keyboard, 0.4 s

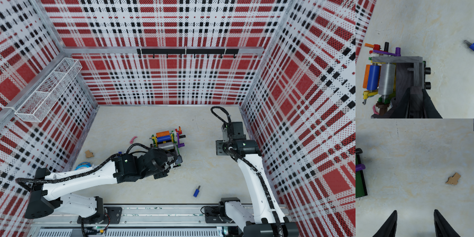R 225 677 381, -1 87 50, 100 0 1, 51. L -42 677 307, 49 72 50, 28 42 -87, 14. Camera 879, 0 76 65, 100 0 0

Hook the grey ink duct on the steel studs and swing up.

L> a2 f7 x14
